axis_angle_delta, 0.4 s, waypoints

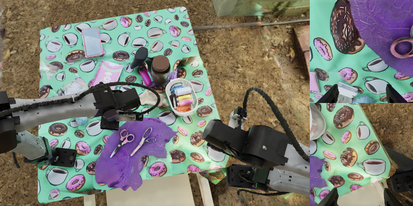R 100 -228 139, 23 3 -97, -28 -95 -10, 67. L 169 168 52, 9 14 -99, -100 -2 -10, 69. Camera -17 -24 810, 33 4 -94, 10 -99 -1

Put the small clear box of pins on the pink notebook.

right rotation: 0.26 0.93 0.26 0.1; gripper: 6.7
left position: 3.1 6.0 1.2; rotation: 0.43 0.19 -0.89 27.6; gripper: 7.2
